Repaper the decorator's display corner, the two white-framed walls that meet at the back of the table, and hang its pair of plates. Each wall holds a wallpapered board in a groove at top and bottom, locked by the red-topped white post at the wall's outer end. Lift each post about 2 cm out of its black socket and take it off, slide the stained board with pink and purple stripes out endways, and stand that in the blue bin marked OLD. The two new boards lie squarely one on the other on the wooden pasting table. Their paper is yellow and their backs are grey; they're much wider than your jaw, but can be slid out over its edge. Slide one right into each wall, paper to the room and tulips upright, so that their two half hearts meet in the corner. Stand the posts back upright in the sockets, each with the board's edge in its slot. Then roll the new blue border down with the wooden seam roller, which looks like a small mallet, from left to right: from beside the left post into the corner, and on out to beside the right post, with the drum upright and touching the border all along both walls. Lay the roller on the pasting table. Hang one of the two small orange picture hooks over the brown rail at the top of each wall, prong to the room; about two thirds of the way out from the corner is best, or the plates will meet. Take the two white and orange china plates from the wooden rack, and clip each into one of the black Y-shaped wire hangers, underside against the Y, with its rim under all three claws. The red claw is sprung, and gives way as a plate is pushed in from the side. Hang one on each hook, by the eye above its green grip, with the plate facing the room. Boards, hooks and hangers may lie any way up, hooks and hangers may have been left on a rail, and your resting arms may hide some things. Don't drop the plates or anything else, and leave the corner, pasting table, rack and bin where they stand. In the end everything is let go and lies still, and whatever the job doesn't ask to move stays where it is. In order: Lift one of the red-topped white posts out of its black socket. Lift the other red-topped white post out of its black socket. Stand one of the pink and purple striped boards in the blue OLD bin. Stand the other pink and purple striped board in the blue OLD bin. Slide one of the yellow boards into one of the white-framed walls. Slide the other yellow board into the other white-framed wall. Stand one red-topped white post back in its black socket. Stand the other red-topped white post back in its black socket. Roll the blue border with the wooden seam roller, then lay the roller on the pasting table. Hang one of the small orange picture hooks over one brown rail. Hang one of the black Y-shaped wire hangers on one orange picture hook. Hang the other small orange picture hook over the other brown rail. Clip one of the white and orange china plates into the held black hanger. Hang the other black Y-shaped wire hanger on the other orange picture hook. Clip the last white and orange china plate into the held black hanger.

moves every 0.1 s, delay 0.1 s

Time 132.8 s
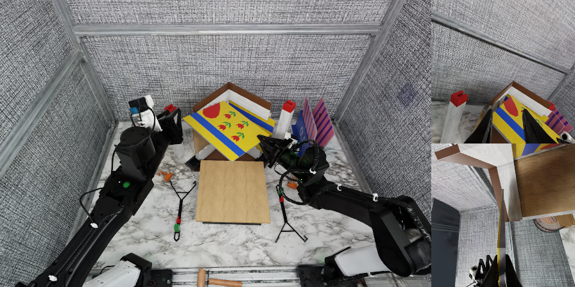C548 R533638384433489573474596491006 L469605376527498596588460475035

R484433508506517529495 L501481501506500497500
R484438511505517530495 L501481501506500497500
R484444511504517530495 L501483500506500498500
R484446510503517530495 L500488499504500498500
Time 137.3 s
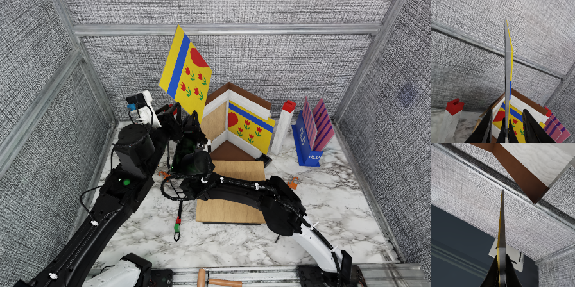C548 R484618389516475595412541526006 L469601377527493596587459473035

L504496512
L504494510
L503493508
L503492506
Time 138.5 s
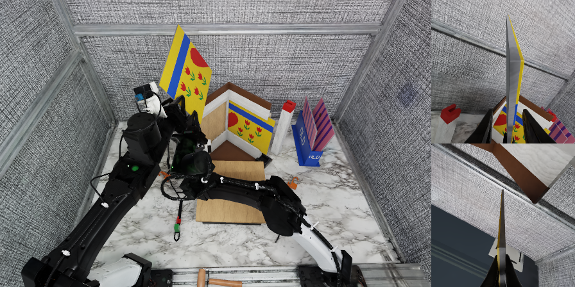C548 R484618389516475595412541526006 L471601385526494596588459474035

L501494500
L501494500502501500489
L501495500502501500489
L501496500502501500494
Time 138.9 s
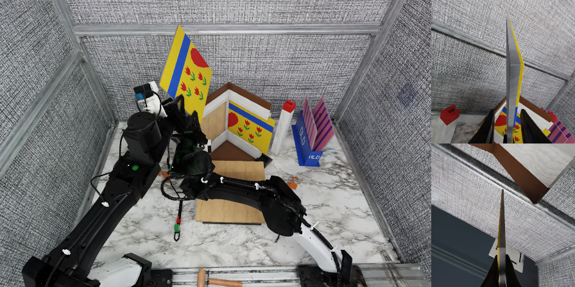C548 R484618389516475595412541526006 L471600385526494596588459474027

L501497500
hold
hold
L500500500500500501491
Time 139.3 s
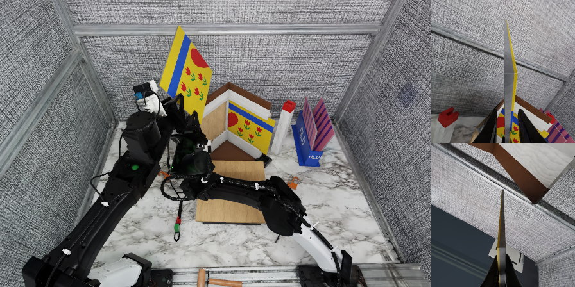C548 R484619389516475595412541526006 L471599385527492596587459473024

L500501500500500501491
L500501500500500501495
hold
hold
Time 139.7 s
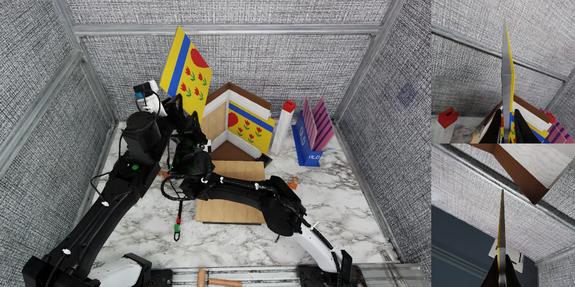C548 R484619389516475595412541526006 L471599385527492596587460472016

hold
L500501500499500500485
L500501500499500500485
hold
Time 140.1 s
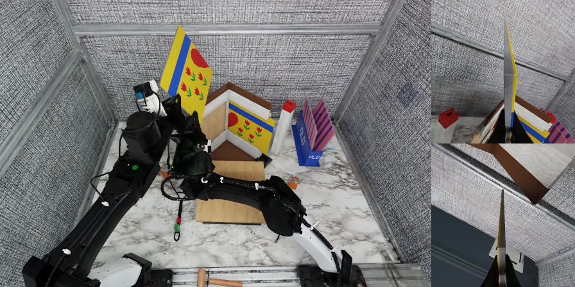C548 R484619389517475595412541526006 L471599385527492596588460472006

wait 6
R499499500500500500525
R499500500500500500525
R499499500500500500519
L500496499
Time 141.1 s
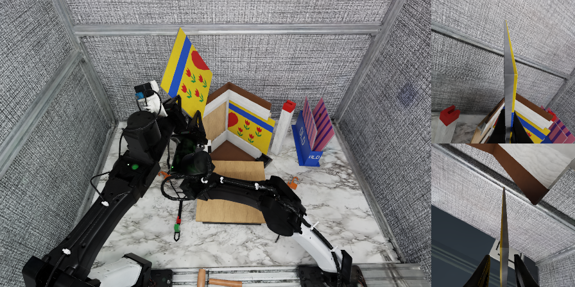C548 R484619389517475595412541526029 L471601385527495596588460473006

L499495499
L499494499
L499495499
L500495499
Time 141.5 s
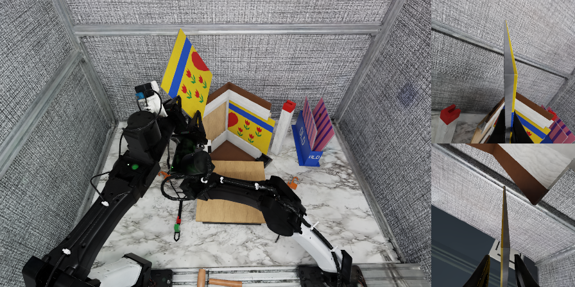C548 R484619389517476596413541526029 L471601385527495596588460473006

L499495499
L499496499
R501507496 L499497500
R502511491499502499500
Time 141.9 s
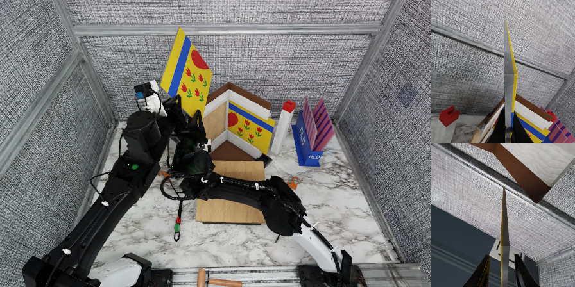C548 R484618389517475595412540526029 L471600385527494596588460473006

R500515481
R497516472499501499500
R500508467501498495500
R506498467503497492500
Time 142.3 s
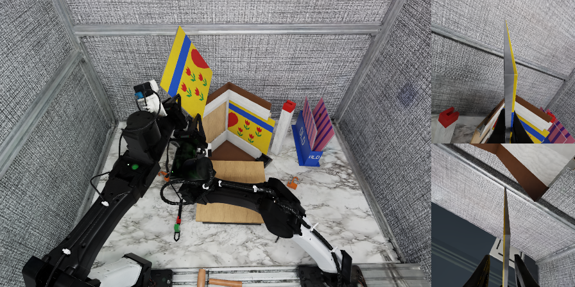C548 R483620384517475595413542526029 L471599385527493596588460473006

R518494478504497486505
R529480486507496484505
R534475489508495482500
R532479490508495481500
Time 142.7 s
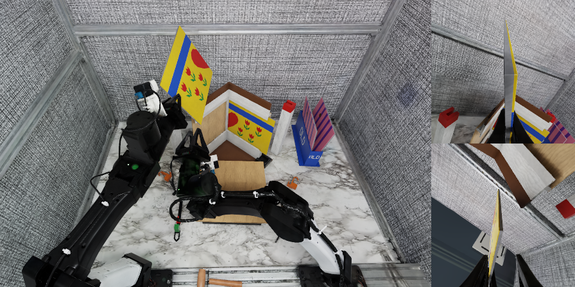C548 R484628378509474596422558523034 L471599385527493596588460473006

R528488493506495478500
R523496493505495476500
R522498493504494475500 L504508491500506501495
R523497492504494475500 L508516483499511503495
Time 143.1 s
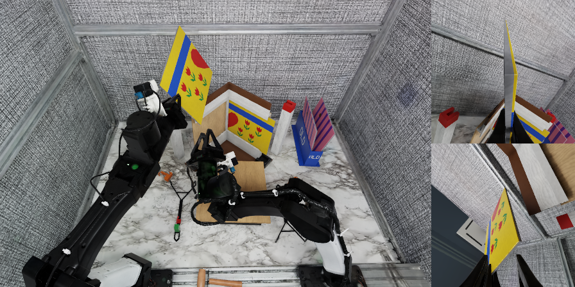C548 R493628376496470595439577522034 L471599385527493596587460472006

R523496493504494478500 L506529474498515506495
R521495493505495481500 L504537470497517508495
R517496493504495482500 L502542470496517510495
R516499493504495483500 L500543471496517512495
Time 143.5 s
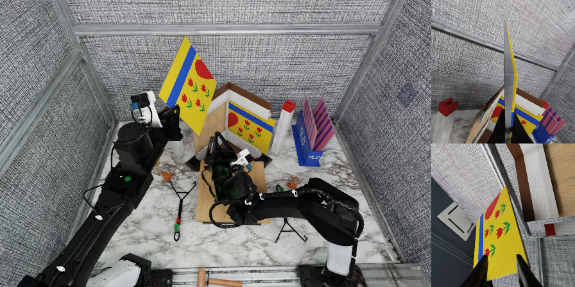C548 R499629375485470594458588521034 L470605378538494593585462463006

R518500492503495483500 L498546471495516514495
R520499492503496484500 L496548470495516514495
R515496494503497489500 L501538478496513511495
R515496494503497488500 L499539478497513512495
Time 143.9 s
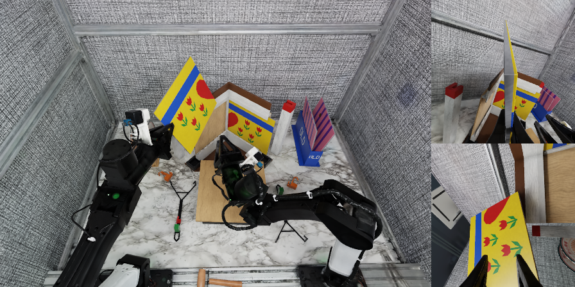C548 R503632374476473593475594521034 L466614370548500588584470454006

R516500493503496486500 L495541478498514513495
R520503493502497484500 L489545477498513514495
R523501492503496483500 L489546477500513515495
R523502492503496482500 L491547478502515515495
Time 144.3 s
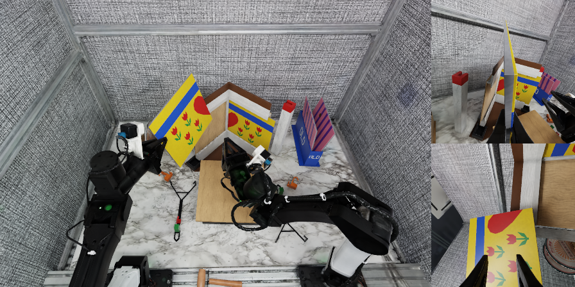C548 R507634373469476592489597521034 L461623364553505584583479448006

R520503492503496484500 L494543482501513513495
R519505492503496483500 L493544487503513512495
R520508492502495481500 L492542490506513511495
R519507492502496483500 L492539494506511509495
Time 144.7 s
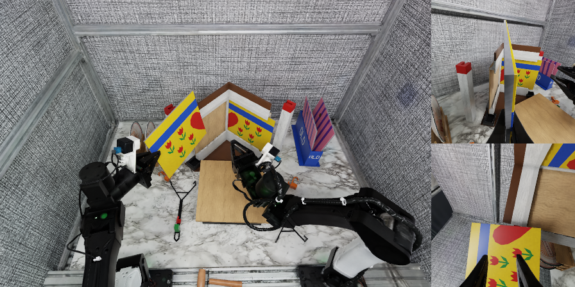C548 R513636372461481590506597522034 L456633360558508581581491442006

R520505492502496484500 L491540496506510507495
R518506491502495484500 L492538496506511507495
R519510492502496483500 L490540495506510506495
R522510491502496482500 L486541497505510505495
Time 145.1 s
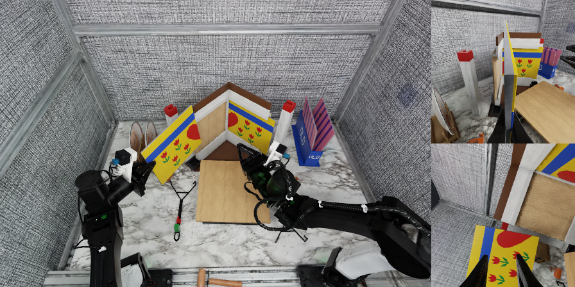C548 R518639371455488589522595524034 L450645360562509578578498438006

R522510490502495480500 L485540497505510505495
R520509491502496483500 L488532497505509504495
R521509490502495482500 L492529499503507503495
R522514489502494479500 L494529500502505502495
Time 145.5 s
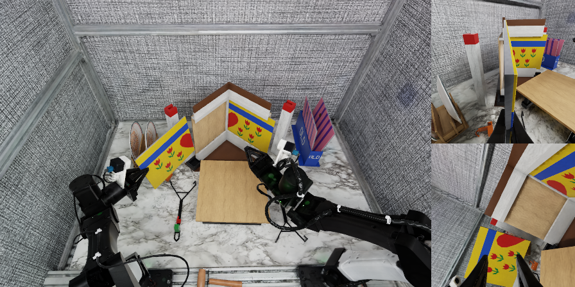C548 R524641370450496587537589526034 L442656362565510576576501435006

R527516489502494476500 L498524505500504500495
R528514488503493475500 L503521509497502498495
R526509488504493476500 L507515507497502498495
R525505488504493476500 L508511504497502498495
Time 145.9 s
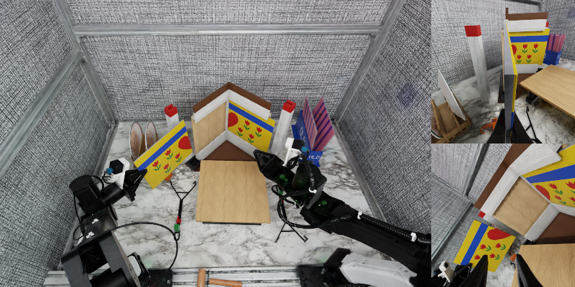C548 R532644368447505584555578530034 L440661365566510574575502434006

R524505488504492476500 L505510502497500498495
R525503488505492475500 L503509501497500499495
R525501488506492476500 L503508500497500499495
R524502487506492476500 L503510499496500498495
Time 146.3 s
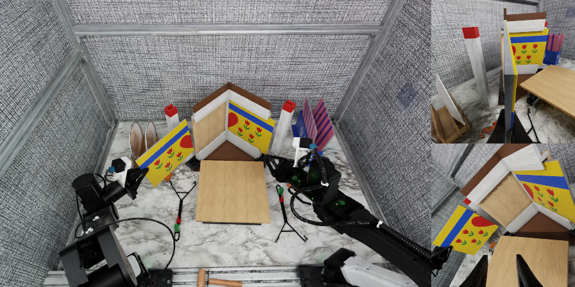C548 R541647366445518581570562534034 L440661366567509574574504433006

R524502488506492476500 L503510499496500498495
R524502488506492475500 L503510499496500498495
R525502490506492475500 L503510499496500498495
R525503490506492475500 L503509499496500498495
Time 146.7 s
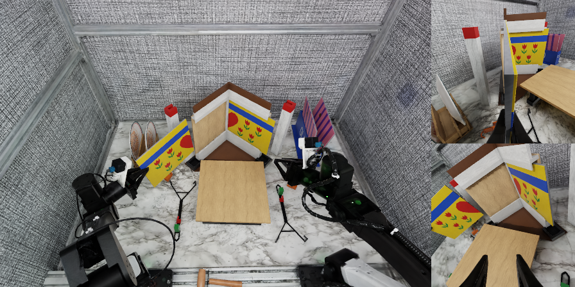C548 R549650364445529579581542540034 L441661366567509574574504433006

R525503490507492475500 L502508498497500498495
R524502490507493476500 L502507498497500498495
R516498492507494482500 L501505498
R514494494507496485500 L500502499
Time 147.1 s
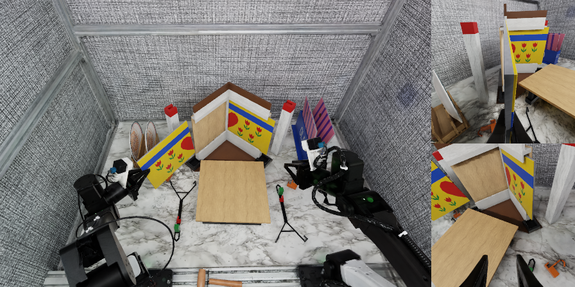C548 R557653362449540576586521546034 L441663366567510574574502433006

R513491497508497488500
R515489499508499489500
R513488500508499491500
R509485501509499494500
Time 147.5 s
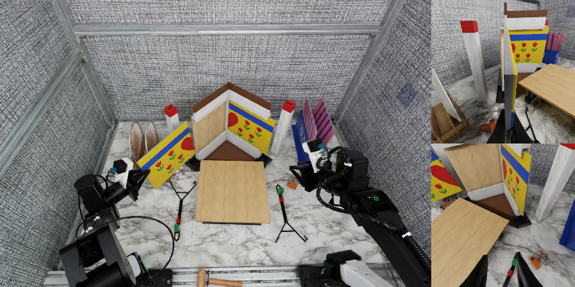C548 R561654362453545576587509549034 L441663366567510574574501433006

R506482502509500497500
R504480502509500499500
R504477503510500500500
R503479503509501500500
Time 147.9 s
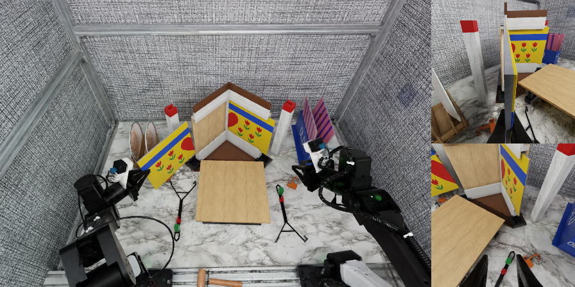C548 R563654362454545576586503550034 L441663366567511574574501433006

R502482502508501501500
R501483501507501501500
R502484501507501501500
R501483501507501501500
R501484501507501501500
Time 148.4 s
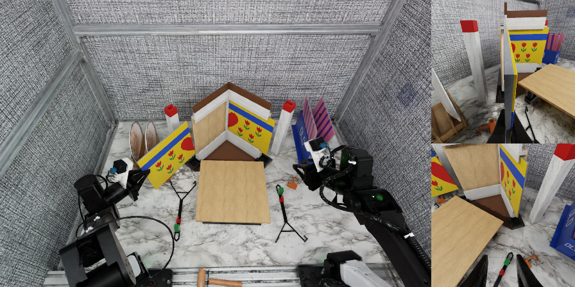C548 R564653362454544577586502551034 L441663366567511574574501433006

R501485502507501501500
R501489503505501501500
R501494503503501501500
R501498502
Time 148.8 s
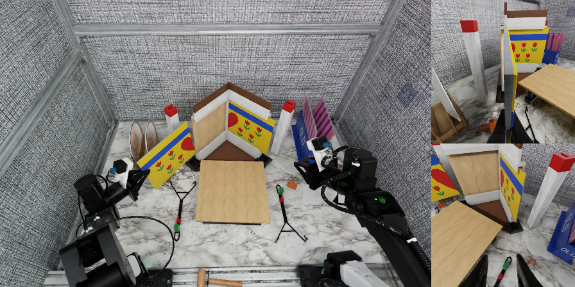C548 R564649362454540579586500551034 L441663366567511574574501433006

hold
hold
R501502500
R501502500
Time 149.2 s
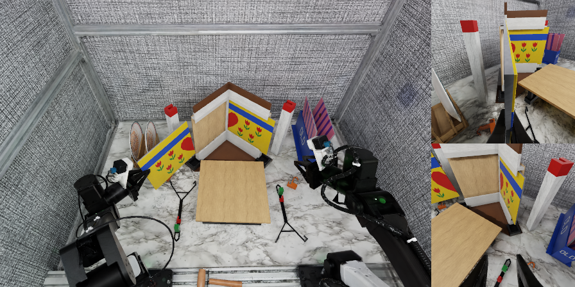C548 R564648363454538580586499550034 L441663366567511574574501433006

R501502500
R501502500
R501502500
R501502500
R500502500
R500502500
R500502500
R500502500
R500502499
R500502500
R500502500
R500502500
R500502500 L500499502501499501495
R500502500 L500498504
R500502500 L500498507
L500497510502499502495
L499496510503498502495
L498494512504497503495
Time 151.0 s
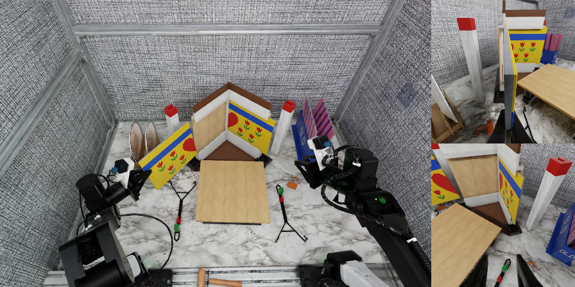C548 R564648363454538580587500550034 L442664366568511572573499432006

L498493513505497503495
L498494513504497503495
L497494513504497503495
L497494514504497503495
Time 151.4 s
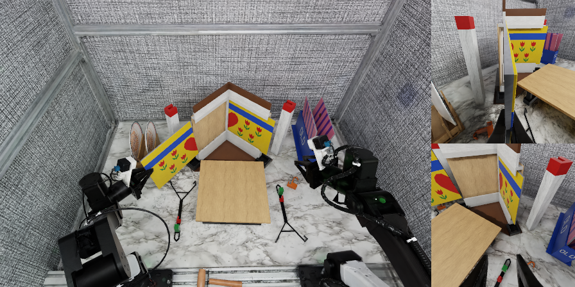C548 R564648363454538580587500550034 L443665368569511572573499431006

L496493513504497503495
L496493514504497502495
L495493514505497503495
L496495512505497503495
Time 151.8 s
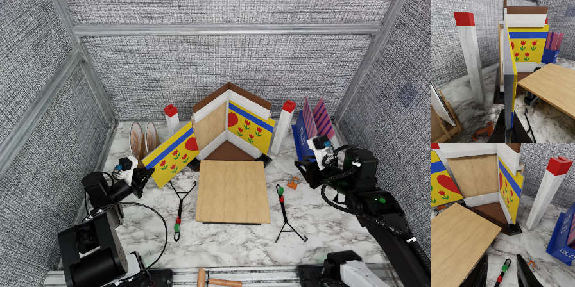C548 R564648363454538580587500550034 L444667369569511572572499431006

L497497510504497503495
L497497508504497502495
L498500506503497502495
L497501505502497501495
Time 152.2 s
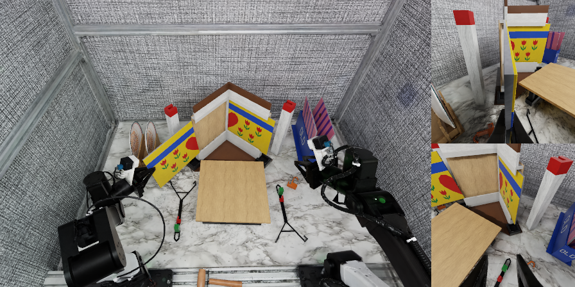C548 R564648363454539580587500550034 L444668371569511572572499431006

L498503505502497501495
L498505506502497501495
L498504506502497502495
L499506505501497501495
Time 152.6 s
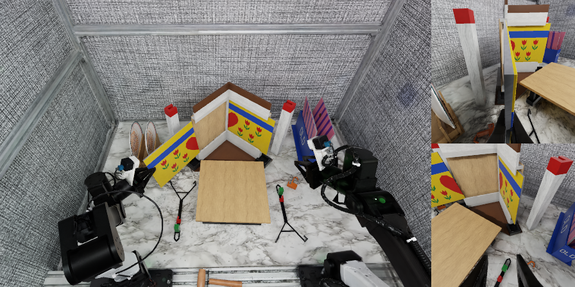C548 R564648363454539580587500550034 L444669371569510572572500431006

L500508505500497501495
L500509505499497501495
L499508505498497500495
L499509505497497499495
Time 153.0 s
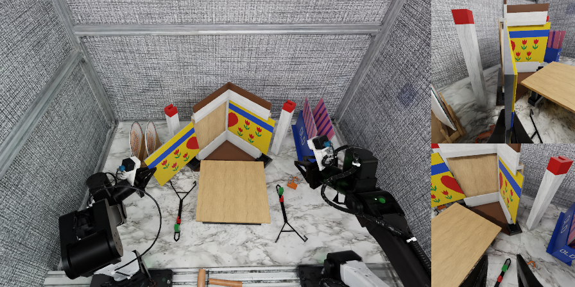C548 R564648363454539580587500550034 L445669372569509572572503431006

L499508505496497499495
L499506504497498499495
L499502503
L499501502
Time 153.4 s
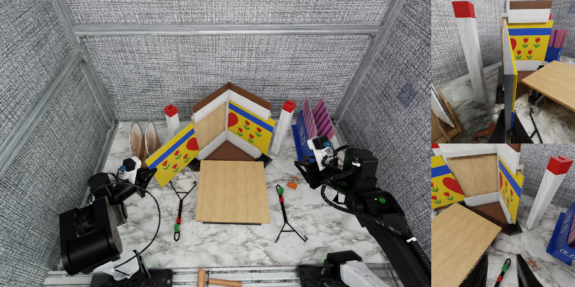C548 R564648363454539580587500550034 L445671372568510573573500432006

L499501502
L499501503
L499501502
L499501502
L499501502
L499501502
L499501502
L499501502
L500500503
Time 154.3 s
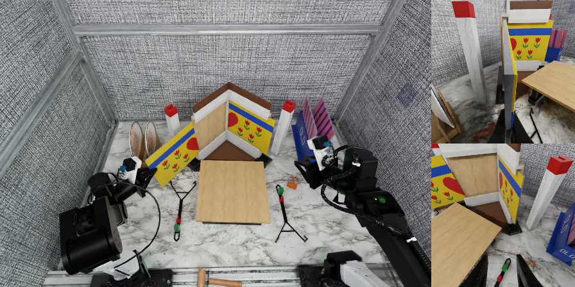C548 R564649363454539580587500550034 L445671373568510573573500432006

L500500504500498501495
L501500506
L502499508498498500495
L501499509498498500495
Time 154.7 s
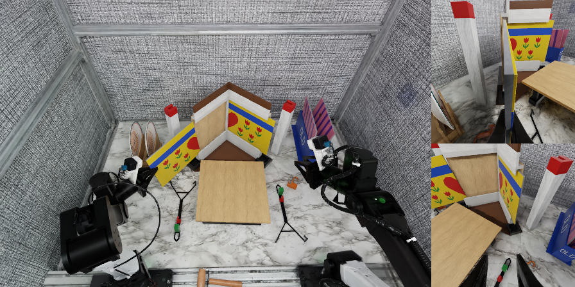C548 R564649363454539580587500550034 L445671373568510573573501432006

L502498508497498501495
L502498506498498502495
L502498504498498502495
L502497504497498503495
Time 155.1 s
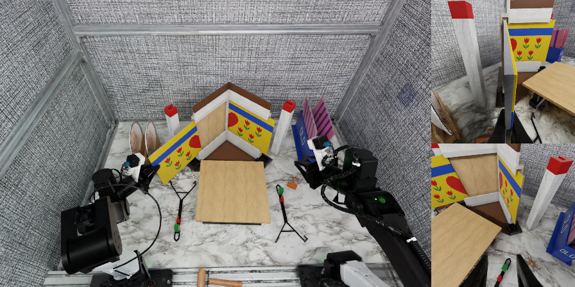C548 R564649363454539580587500550034 L447670375568512573573500432006

L503496504497498503495
L503497504497498503495
L503497503498499503495
L502496503498499503495
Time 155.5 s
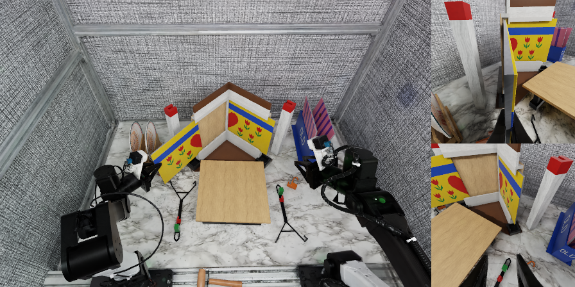C548 R564649363454539580587500550034 L449669376567514573573501432006

L503495504498499503495
L503494504499499503495
L504494504
L503494504
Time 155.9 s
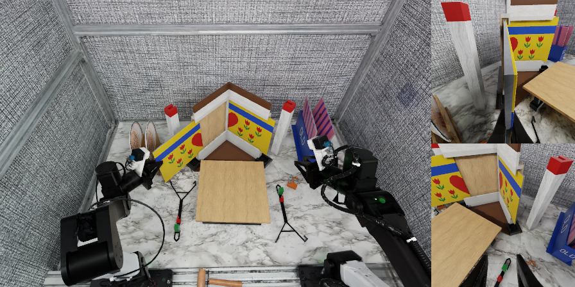C548 R564649363454539580587500550034 L450668378567517573573501432006

L504493504500499503495
L504492505
L504492504
L503492505500499503495
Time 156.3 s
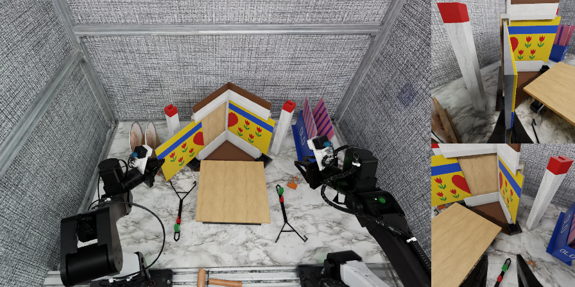C548 R564649363454539580587500550034 L452667379566518573574501432006

L503491505
L503490505
L503490505501500503495
L503489505501499503495
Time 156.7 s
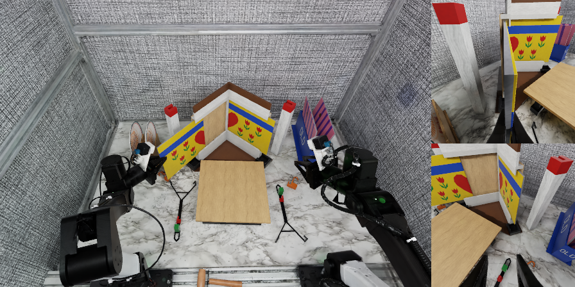C548 R564649363454539580587500550034 L453666381566520572574501432006

L503489505501499503495
L503491506
L502492507501499501495
L502493508
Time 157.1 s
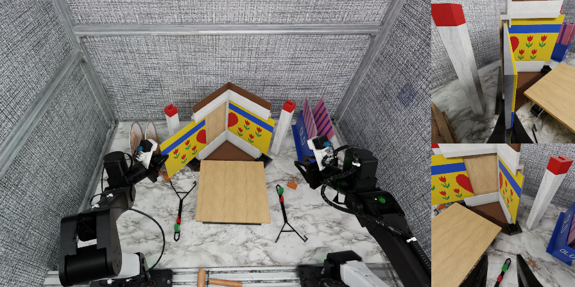C548 R564649363454539580587500550034 L455665383566522572574501433006

L502492509
L503491509503499500495
L503489509504499500495
L501489508505499500495
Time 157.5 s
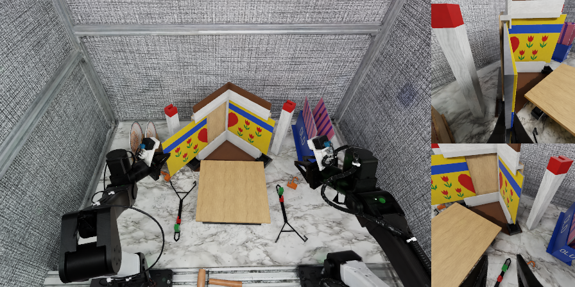C548 R564649363454539580587500550034 L456665384566523572574501433006

L501489509505499501495
L502489510504499501495
L503488510504499501495
L503489510504499500495
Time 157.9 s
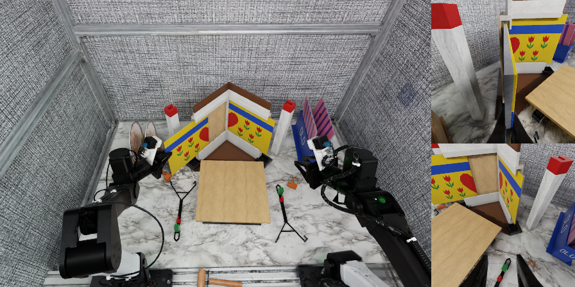C548 R564649363454539580587500550034 L458665386565522572574501433006

L503489510504499500495
L502489509504499500495
L503488510505499500495
L503489510505499500495
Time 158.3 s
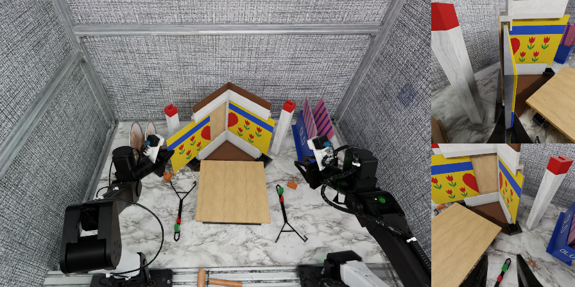C548 R564649363454539580587500550034 L460665388565523572574501433006

L503488510505499500495
L503488510504499500495
L503488510504499500495
L502488510504499500495
